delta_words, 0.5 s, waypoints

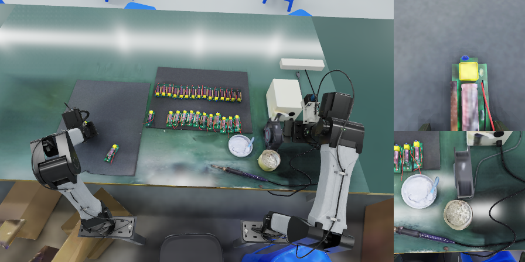R 350 665 374, 2 87 49, 100 0 -4, 92. L -495 962 535, -29 80 53, 88 0 47, 51. Camera 981, 2 87 49, 100 -2 0

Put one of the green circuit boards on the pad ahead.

L left 7 up 9 away 15 tipaway 2 close 1
